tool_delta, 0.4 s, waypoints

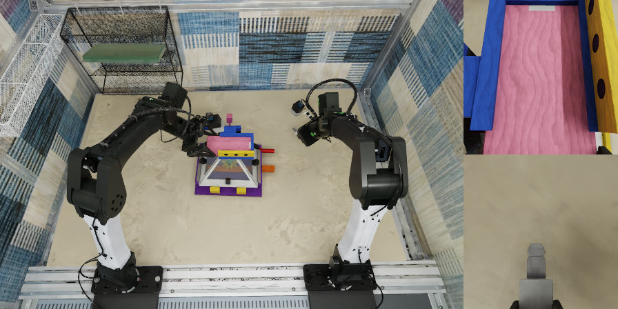R 241 838 578, -26 86 44, 81 -5 58, 19. L -73 729 470, 71 71 -1, -3 2 -100, 70. Camera 898, -2 86 51, 100 2 0

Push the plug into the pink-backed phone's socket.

R517435453526502461481 L501500502500501501459
